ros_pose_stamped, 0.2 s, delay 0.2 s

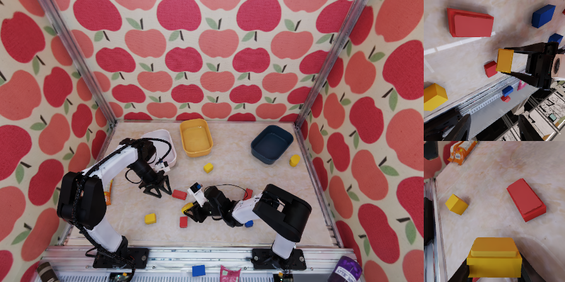R 183 53 43, 17 82 -55, 74 -47 -48, 47. L 214 152 139, -38 -52 -77, 1 -83 56, 55. Camera -115 -41 894, 63 0 -78, 0 -100 1
right_pose: {position: {x: 0.1831, y: 0.0532, z: 0.0434}, orientation: {x: -0.817, y: -0.325, z: -0.263, w: 0.397}}
right_gripper: {position: 0.0468}
left_pose: {position: {x: 0.2137, y: 0.1516, z: 0.1390}, orientation: {x: 0.939, y: -0.052, z: -0.184, w: 0.286}}
left_gripper: {position: 0.0552}

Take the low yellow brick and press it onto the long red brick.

right_pose: {position: {x: 0.1816, y: 0.0690, z: 0.0746}, orientation: {x: -0.687, y: -0.452, z: -0.294, w: 0.488}}
right_gripper: {position: 0.0371}
left_pose: {position: {x: 0.1988, y: 0.1163, z: 0.1472}, orientation: {x: 0.933, y: 0.078, z: -0.230, w: 0.265}}
left_gripper: {position: 0.0556}
